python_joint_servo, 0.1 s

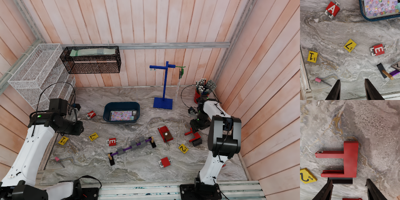R joints -9 107 76 -62 1 -29, 321 -358 63, -7 -2 -100, 35 -94 -1, 53. L joints 3 71 70 -67 4 10, 269 304 208, 36 -6 -93, -14 -99 0, 38. Camera -114 -51 893, 64 -2 -77, -3 -100 0
right.servo_j([-0.150, 1.874, 1.331, -1.086, 0.023, -0.512])
right.gripper.move(0.053)
left.servo_j([0.044, 1.237, 1.217, -1.178, 0.075, 0.174])
left.gripper.move(0.038)

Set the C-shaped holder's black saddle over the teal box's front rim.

right.servo_j([-0.149, 1.877, 1.334, -1.080, 0.035, -0.505])
right.gripper.move(0.054)
